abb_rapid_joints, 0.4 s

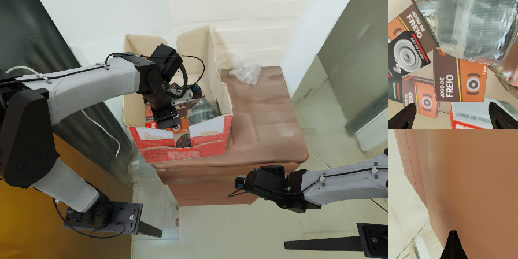R joints 75 124 54 -9 34 -26, 182 -85 -70, 58 2 -81, 81 13 58, 0. L joints -27 95 66 -47 -1 42, 307 244 87, 22 -9 -97, -92 -36 -17, 92. Camera -56 113 649, 48 8 -87, 9 -100 -4
T_ROB_R: MoveAbsJ [74.6,123.6,54.3,-9.1,33.6,-26.5], vmax, fine, tool0;
T_ROB_R: g_MoveTo 0.0;
T_ROB_L: MoveAbsJ [-27.5,95.1,65.6,-46.7,-1.0,41.9], vmax, fine, tool0;
T_ROB_L: g_MoveTo 91.9;

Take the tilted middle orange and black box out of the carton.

T_ROB_R: MoveAbsJ [74.3,123.1,55.9,-8.6,34.8,-26.6], vmax, fine, tool0;
T_ROB_R: g_MoveTo 0.3;
T_ROB_L: MoveAbsJ [-27.6,95.8,65.5,-47.2,-0.2,42.1], vmax, fine, tool0;
T_ROB_L: g_MoveTo 92.2;
